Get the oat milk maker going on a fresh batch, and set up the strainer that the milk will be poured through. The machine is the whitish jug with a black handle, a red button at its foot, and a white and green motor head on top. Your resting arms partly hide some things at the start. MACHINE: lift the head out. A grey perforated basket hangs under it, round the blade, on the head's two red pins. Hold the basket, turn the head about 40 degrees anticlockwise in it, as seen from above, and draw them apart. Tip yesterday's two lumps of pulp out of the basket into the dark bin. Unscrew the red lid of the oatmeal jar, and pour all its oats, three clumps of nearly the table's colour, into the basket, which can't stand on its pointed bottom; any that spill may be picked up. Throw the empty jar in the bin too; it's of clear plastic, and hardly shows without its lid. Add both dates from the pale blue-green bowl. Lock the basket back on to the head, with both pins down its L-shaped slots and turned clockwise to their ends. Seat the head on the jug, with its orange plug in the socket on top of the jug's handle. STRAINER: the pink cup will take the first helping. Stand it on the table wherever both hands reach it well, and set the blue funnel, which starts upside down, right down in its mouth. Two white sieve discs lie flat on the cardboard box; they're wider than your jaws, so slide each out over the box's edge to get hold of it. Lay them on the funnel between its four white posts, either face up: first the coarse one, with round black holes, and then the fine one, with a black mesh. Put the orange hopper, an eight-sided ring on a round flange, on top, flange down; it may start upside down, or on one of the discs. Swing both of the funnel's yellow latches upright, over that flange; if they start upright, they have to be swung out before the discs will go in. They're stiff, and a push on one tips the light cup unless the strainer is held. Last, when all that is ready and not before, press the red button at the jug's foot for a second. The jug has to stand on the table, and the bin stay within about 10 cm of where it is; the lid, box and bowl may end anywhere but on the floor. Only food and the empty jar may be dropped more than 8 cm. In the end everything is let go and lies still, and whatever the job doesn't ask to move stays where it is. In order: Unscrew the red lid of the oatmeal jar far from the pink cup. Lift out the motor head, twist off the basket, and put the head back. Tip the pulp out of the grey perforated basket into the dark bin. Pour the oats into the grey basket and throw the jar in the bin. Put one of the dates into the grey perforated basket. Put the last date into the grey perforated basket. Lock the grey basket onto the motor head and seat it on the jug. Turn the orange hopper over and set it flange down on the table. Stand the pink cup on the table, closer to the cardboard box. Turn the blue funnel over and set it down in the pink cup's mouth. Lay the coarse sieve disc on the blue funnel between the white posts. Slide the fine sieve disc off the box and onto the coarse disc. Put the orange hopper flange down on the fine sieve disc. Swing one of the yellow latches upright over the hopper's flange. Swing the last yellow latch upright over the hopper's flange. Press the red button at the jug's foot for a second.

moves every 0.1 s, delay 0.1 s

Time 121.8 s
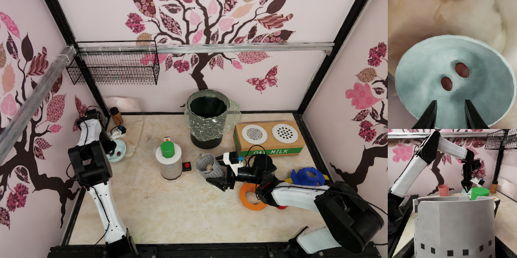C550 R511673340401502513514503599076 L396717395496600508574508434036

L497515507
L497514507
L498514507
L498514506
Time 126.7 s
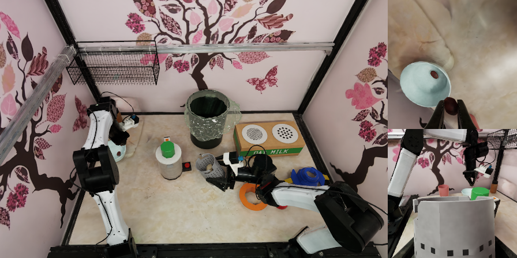C550 R511673340401502513514503599076 L421693391502599514574508433017

L561452479504496491500
L561454477504496491500
L561454475505497491500
L553459476505497492500
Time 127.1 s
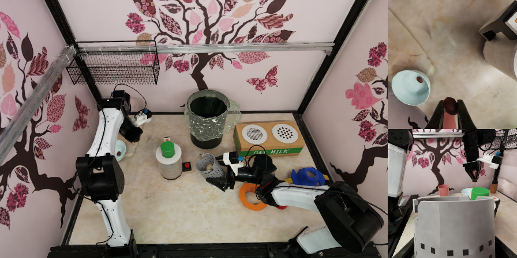C550 R511673340401502513514503599076 L440680386509598518574506433017

L546463478505496492500
L540468480504496493500
L528477486503496494500
L527477486503497494500
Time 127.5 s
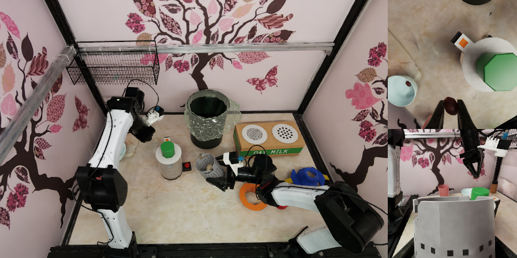C550 R511673340401502513514503599076 L454671379514597522575504434017

L530476484504497494500
L537472481505498494500
L530474484505498495500
L528474484505498494500
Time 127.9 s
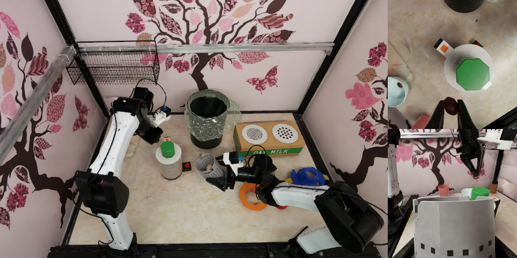C550 R511673340401502513514503599076 L464666374517596523575502434017

L529475483505497494500
L534473480506497494500
L528476484505498495500
L526476484506497495500
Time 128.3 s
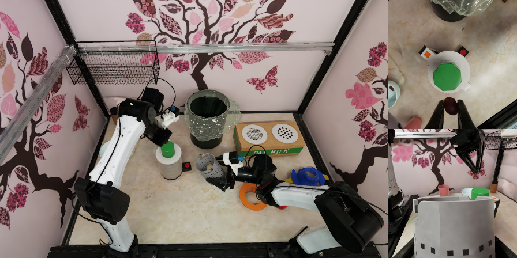C550 R511673340401502513514503599076 L474661369521594525574501433017

L525477484506496495500
L531474481507497495500
L525476484507498495500
L524476486507497495500
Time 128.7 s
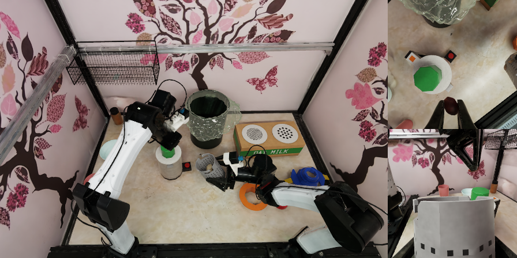C550 R511673340401502513514503599076 L483657362524593527574500433017

L525475486507496494500
L531474483508496494500
L525474487508497494500
L524472487509496493500
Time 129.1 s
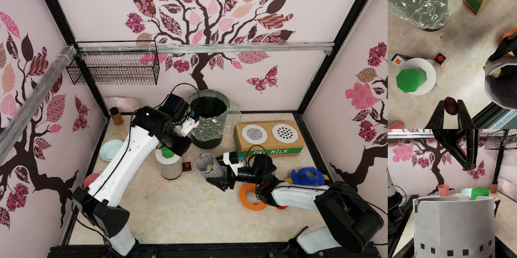C550 R511673340401502513514503599076 L492655355527592527573499432017

L525470488510495492500
L530469485511495491500
L534471484511497491500
L529475489511495491500
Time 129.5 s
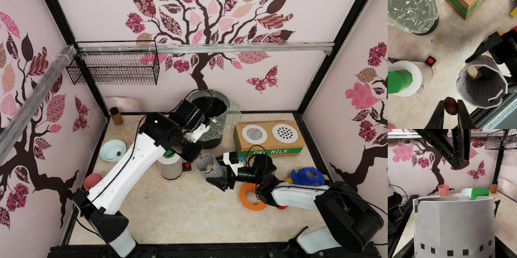C550 R511673340401502513514503599076 L501652348530591530573499432017

L523478495510495491500
L517486500509495492500
L513492503508495493500
L511496505507496494500
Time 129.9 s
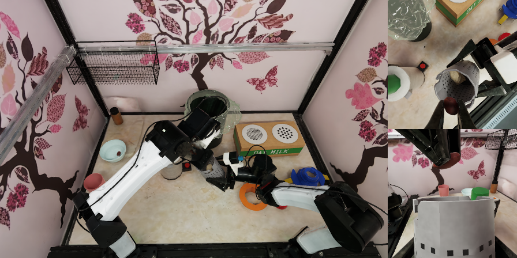C550 R511673340401502513514503599076 L508651343533588534573498432017

L510493506507496494500
L509489506507497494500
L507487506507498494500
L505488507507498494500
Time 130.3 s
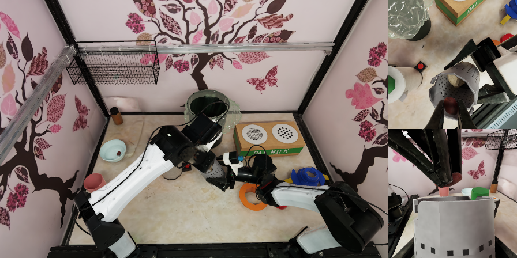C550 R511673340401502513514503599076 L510655344533588535575499434017

L504491506506498495500
L505492506506498495500
L505490507506498495500
L504487506506498495500
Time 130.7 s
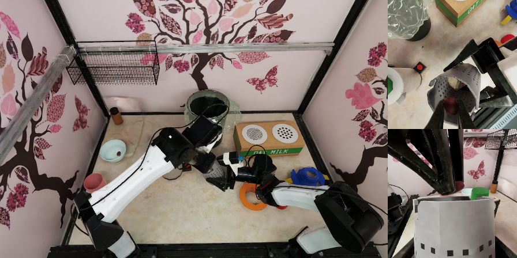C550 R511673340401502513514503599076 L510657344533588535575498434017

L504484505506499495500
L503483505506499495500
L503484504506499495500
L503484504506499495500
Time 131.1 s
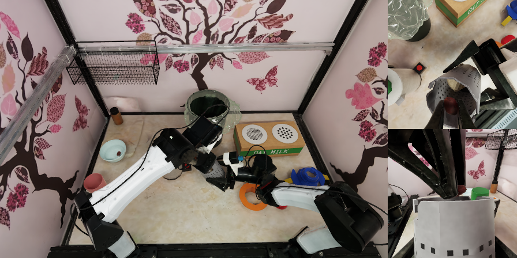C550 R511673340401502513514503599076 L511657344533587536575498434017

L502486504505499496500
L502491503504499498500
L502495502
L502497501
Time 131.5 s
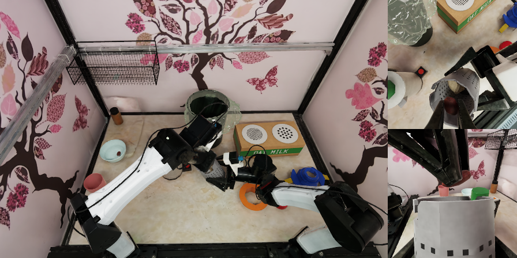C550 R511673340401502513514503599076 L511654345536585540576499434017

L501498501
L501498501
L501498501
hold
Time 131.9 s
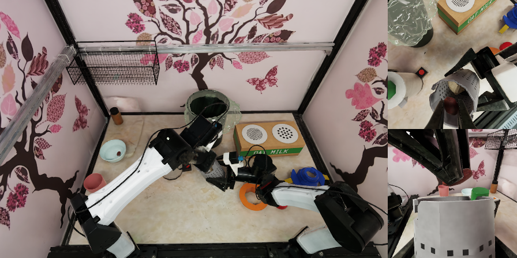C550 R511673340401502513514503599076 L511654345536584541576499435017

hold
hold
L500502500
L500502500
L500502500
L500502500
L500502500
L500502500
L500502500
L500502500
L500502500
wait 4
L500501499499500500520
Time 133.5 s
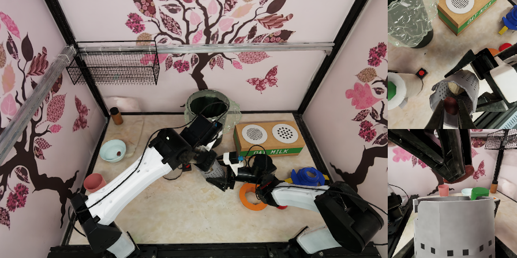C550 R511673340401502513514503599076 L511653345536584541576499435017

L500501499499500500520
L500501499499500500512
hold
hold
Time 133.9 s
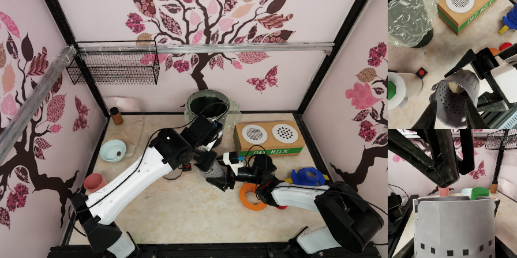C550 R511673340401502513514503599076 L511654345536584541576499435036

hold
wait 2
L498491499
L495483499
L489476503500499500500
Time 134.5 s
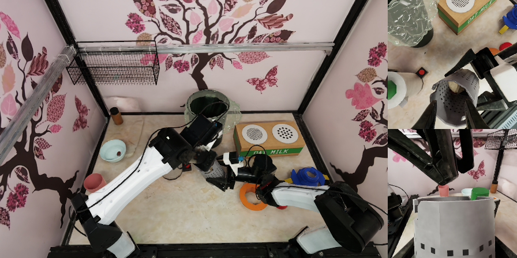C550 R511673340401502513514503599076 L511652345536584541576499435036

L482476506498498502500
L473488517496496504500
L467501525495495506500
L473510518494497506500
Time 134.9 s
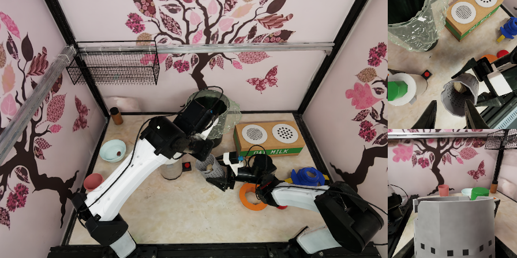C550 R511673340401502513514503599076 L507643349536583543579498438036

L476515520494498506500
L478515522495499504500
L474516529496498504500
L481512521498499503500
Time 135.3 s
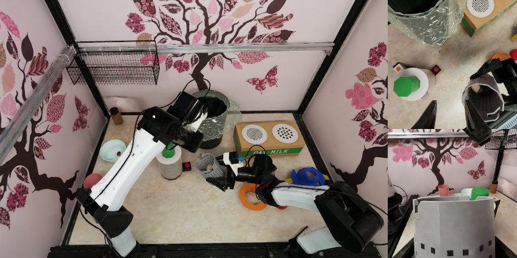C550 R511673340401502513513503599076 L499647358529587540582498443036

L483513521498500502500
L482514523498500502500
L475518531497498502500
L481516526498498502500
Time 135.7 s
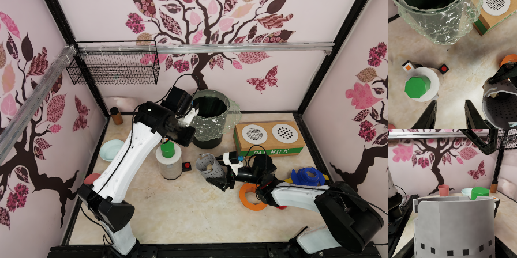C550 R511673340401502513514503599076 L492650365526589538585499447036

L483516525498499502500
L482514525499499501500
L475517531498498501500
L480513526
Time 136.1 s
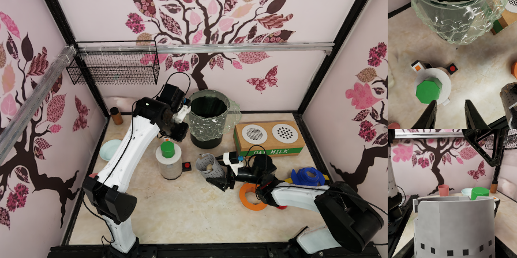C550 R511673340401502513514503599076 L485656373522591536587499451036

L481514525499499501500
L481514524500499501500
L475517528499498501500
L480514524
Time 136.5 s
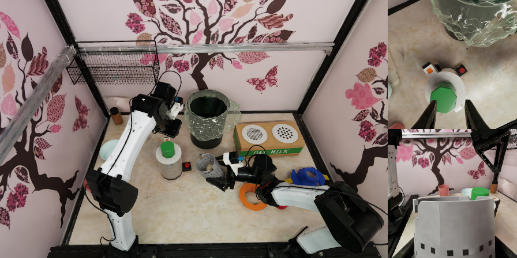C550 R511673340401502513514503599076 L478661380519592534589499455036

L479516523499499501500
L479517521499499501500
L472520524499498501500
L478516520
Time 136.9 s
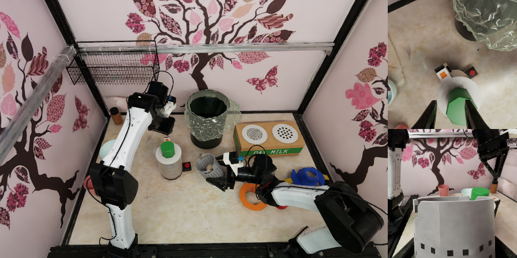C550 R511673340401502513513503599076 L471666387516593532591499458036

L477519518499499501500
L476521517498499502500
L470526519497498502500
L476523514497499502500
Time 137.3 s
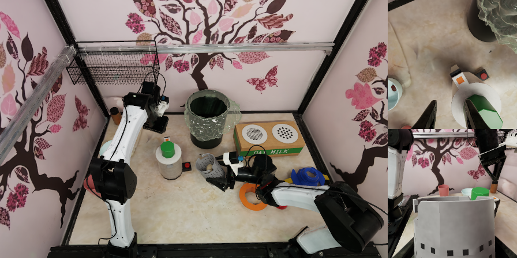C550 R511673340401502513513503599076 L463672393513594531592500462036

L474524512497499502500
L473522510497499502500
L466528510496498502500
L472527507496498502500
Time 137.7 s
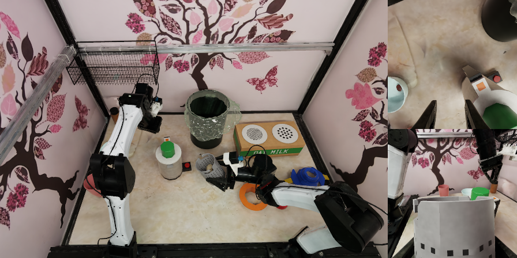C550 R511673340401502513513503599076 L455677397510595529594500465036

L471529504495499502500
L470528502495499502500
L463531503495498503500
L469528501495498502500
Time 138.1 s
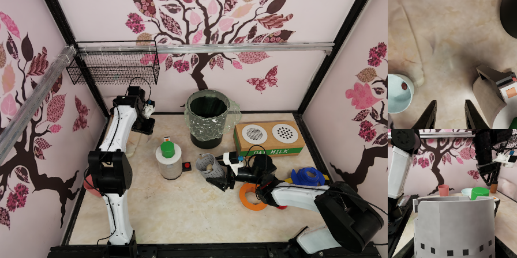C550 R511673340401502513513503599076 L446684399508596526595501468036

L468528499494499503500
L467528498494499503500
L461530498494498503500
L467526497495498503500
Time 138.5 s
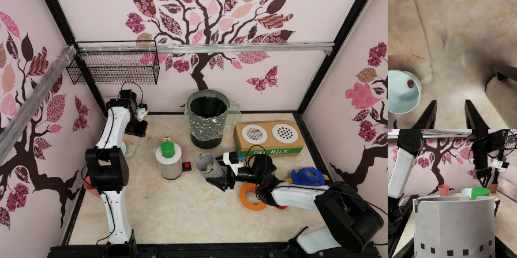C550 R511673340401502513513503599076 L437690400506597523596501472036

L466527495494499503500
L466527494494499503500
L460530494494499504500
L467526493494499503500
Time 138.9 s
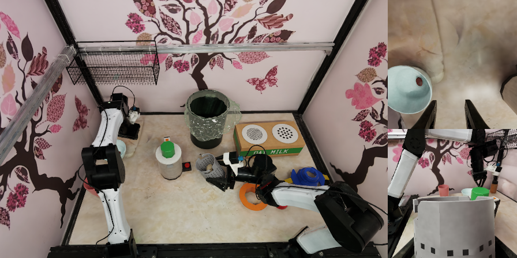C550 R511673340401502513513503599076 L427695400504598520597501475036

L467527492494499503500
L470525492494499503500
L469525492494499503500
L470525491494499502500
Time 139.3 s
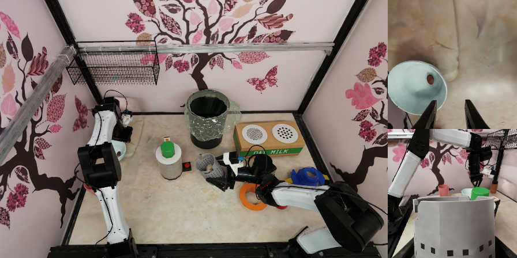C550 R511673340401502513513503599076 L417701399501599517597503478036

L476521492495499502500
L481517493496500502500
L485515494497500502500
L486515494496500501500
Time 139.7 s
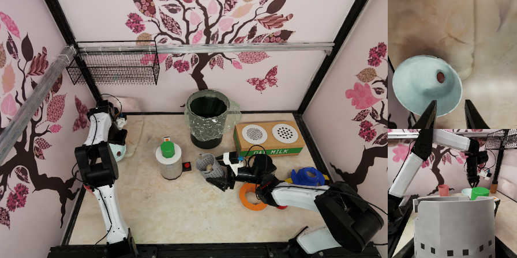C550 R511673340401502513513503599076 L410705399499599515598504480036

L486516493496500501500
L486516492495500501500
L487513493496500501500
L487512493496500501500
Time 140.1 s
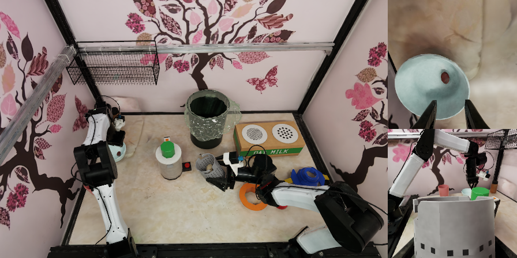C550 R511673340401502513513503599076 L407707398498599513598504480036

L489510494497500501500
L491509495
L494507496
L495506496
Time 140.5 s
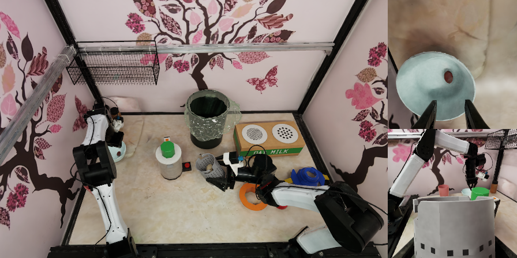C550 R511673340401502513513503599076 L406708398498599512598504481036

L495506495
L495506495
L496506495
L497506496
L499505496
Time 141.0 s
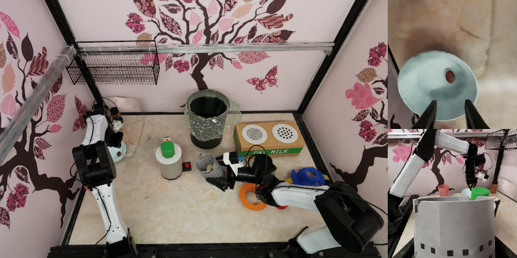C550 R511673340401502513513503599076 L405709398497599512598505480036

L501504497
L501503498
hold
hold
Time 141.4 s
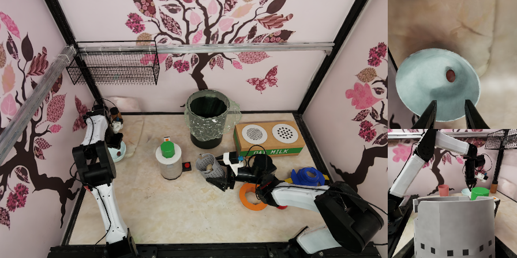C550 R511673340401502513513503599076 L404710397497599511598505480036

hold
L500506501
L499511503
L499519504
L498523506
L498517505
L498515506
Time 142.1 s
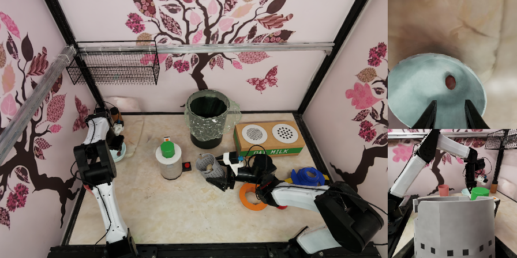C550 R511673340401502513513503599076 L404716398497599510598504480036

L498512507
L498509506
L499510505
L499509503
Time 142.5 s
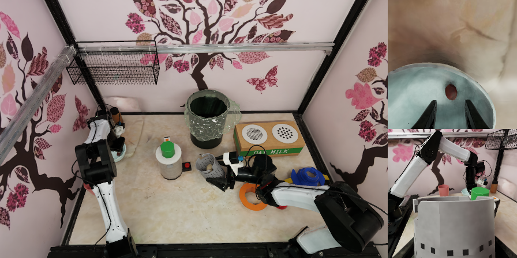C550 R511673340401502513513503599076 L404720399497599510598505480036

L499509503
L499509504
L499509504
L499509503
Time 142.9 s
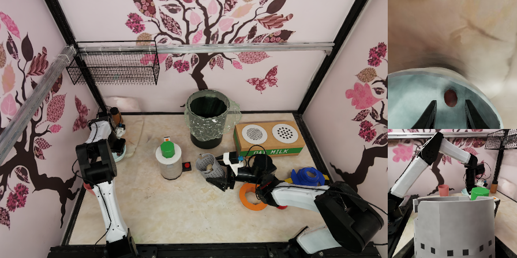C550 R511673340401502513513503599076 L403723399497599510598505480036

L500507502
L500504502
L500501502
hold
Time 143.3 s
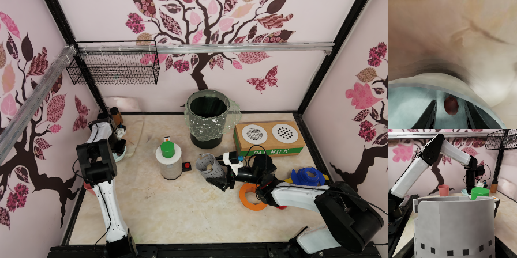C550 R511673340401502513513503599076 L403725399497599510598505480036

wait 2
L500499501500500500495
L500499501500500500495
L500499501500500500494
L500498502501500500494
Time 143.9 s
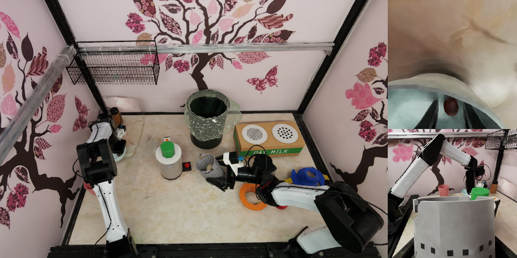C550 R511673340401502513513503599076 L403726399497599510598505480031

L500498502501500500494
L500498502501500500494
L500498502501500500494
L500498502501500500494
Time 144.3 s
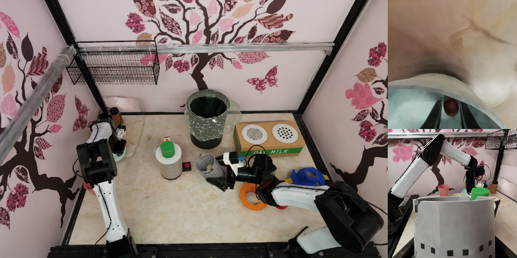C550 R511673340401502513513503599076 L403726399497599510598505480023

L500498502501500500494
L500498501501500500494
L500498501500500500494
L500498501500500500495
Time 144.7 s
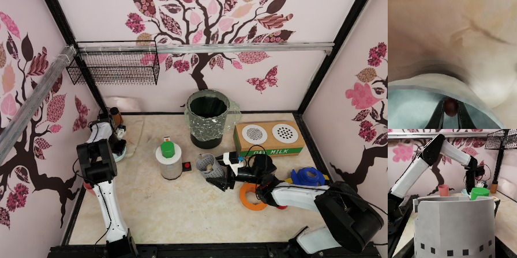C550 R511673340401502513513503599076 L403726399497599510598505480017

L500498501500500500495
L500500500500500500507
hold
hold
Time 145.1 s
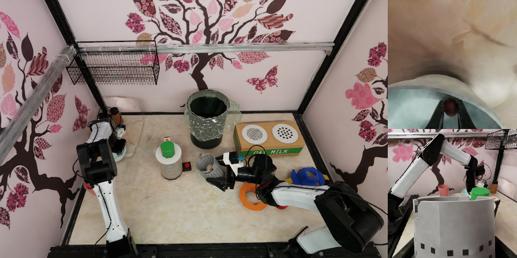C550 R511673340401502513513503599076 L403725400497599511598505480017

hold
L501492498
L502483497
L506467494
L510452493501500499500
L521440491502500498500
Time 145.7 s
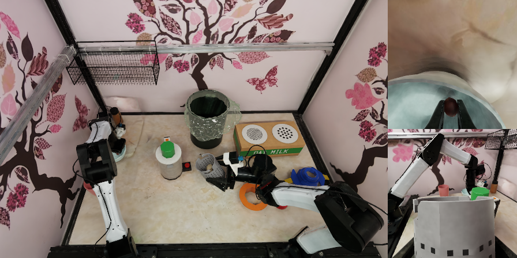C550 R511673340401502513513503599076 L403723399498600509598504480017

L530430490504499497500
L544427490506499496500
L555430488506499494500
L562435485505499492500
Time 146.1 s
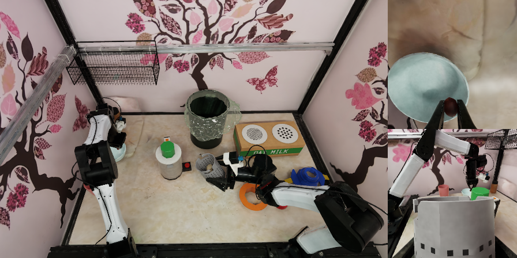C550 R511673340401502513513503599076 L410707397499599512598504480017

L563440482504498491500
L562442479504498491500
L561441477505497491500
L561440475506497491500
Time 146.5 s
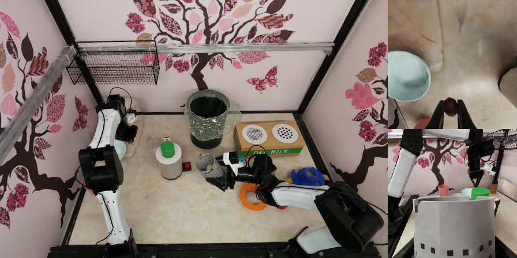C550 R511673340401502513513503599076 L429692394505599515598498479017

L561440473507497491500
L561443470507497491500
L560446468507496491500
L553454469506496491500
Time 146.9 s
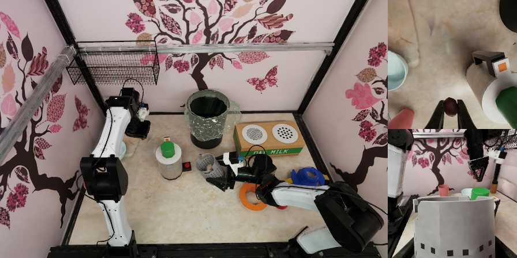C550 R511673340401502513513503599076 L448676387512597521597493478017

L545461471505496492500
L538468473504496493500
L526476479503497495500
L526477478503497495500
